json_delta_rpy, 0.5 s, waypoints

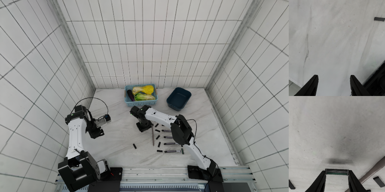R 285 67 28, -2 0 -100, 47 -88 -1, 38. L 216 345 162, 20 -24 -95, -81 -58 -3, 50. Camera -118 61 892, 65 0 -76, 0 -100 -1

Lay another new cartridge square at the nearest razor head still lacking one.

{"right": {"position": {"x": 65.4, "y": -159.7, "z": 36.8}, "rotation": {"roll": 1.0, "pitch": -4.2, "yaw": 40.2}, "grip": 0.00}, "left": {"position": {"x": -0.2, "y": -0.2, "z": 0.0}, "rotation": {"roll": 0.0, "pitch": 0.1, "yaw": 0.0}}}
